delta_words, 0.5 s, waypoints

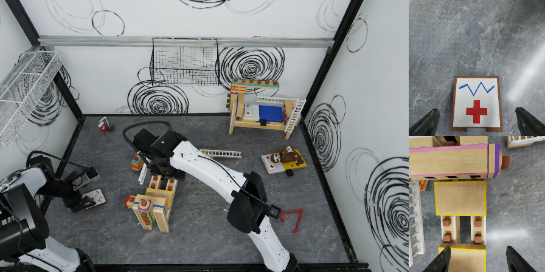R -106 715 428, -2 95 32, 98 8 -16, 61. L -429 835 404, 37 89 28, 58 1 -82, 89. Camera 897, 1 77 64, 100 -1 0

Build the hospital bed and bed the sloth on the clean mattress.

R tipaway 0 open 1 L right 8 down 34 away 8 tipaway 1 tipright 1 open 1
